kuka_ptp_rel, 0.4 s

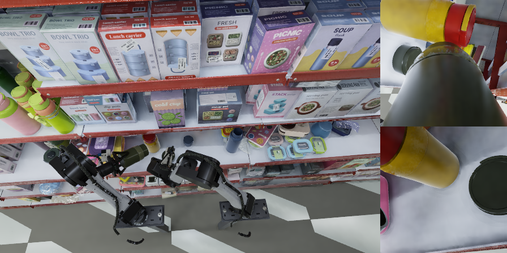R joints 64 131 59 22 29 76, 275 157 133, 68 31 -67, -16 -83 -53, 93. L joints 49 126 56 -47 66 21, 279 321 193, 57 -74 -37, 33 -20 92, 85. Camera -119 -1 1181, 50 -1 -87, -5 -100 -2

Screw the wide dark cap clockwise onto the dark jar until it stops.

R: PTP_REL {A1 1.45, A2 10.29, A3 14.62, A4 -11.58, A5 8.03, A6 -5.25}
R: GRIP(93.2)
L: PTP_REL {A1 -0.05, A2 0.28, A3 0.33, A4 -0.36, A5 0.14, A6 0.55}
L: GRIP(65.4)
